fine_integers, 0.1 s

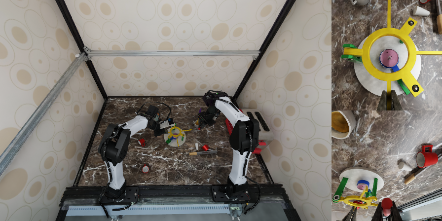R 352 -178 134, -18 28 -94, -85 -53 0, 11. L 348 45 83, 6 -65 -76, -99 -11 2, 5. Camera -120 66 885, 63 -2 -77, -2 -100 1
35171,-17759,13401,-25755,14314,4457,1138,34812,4510,8318,19202,-17118,6920,471

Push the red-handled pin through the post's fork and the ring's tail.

38025,-14551,13978,-23611,17023,4289,560,34808,4509,8341,19212,-17134,6920,0
